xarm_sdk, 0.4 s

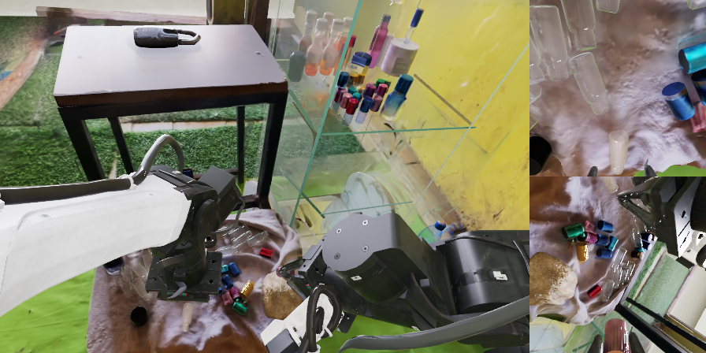R 193 -33 156, 56 41 -72, 51 51 69, 15. L 235 111 50, 0 0 -100, -22 -98 0, 28. Camera 6 95 568, 66 -23 -71, -22 -97 12
right.set_servo_cartesian([193.2, -33.5, 156.1, 136.3, 4.2, 131.0])
right.set_gripper_position(141)
left.set_servo_cartesian([235.0, 110.9, 50.5, -179.8, 0.0, -12.5])
left.set_gripper_position(257)

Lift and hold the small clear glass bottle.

right.set_servo_cartesian([193.1, -33.4, 156.1, 136.2, 4.2, 131.0])
right.set_gripper_position(0)
left.set_servo_cartesian([220.4, 115.5, 14.5, -179.1, 1.8, -13.6])
left.set_gripper_position(250)
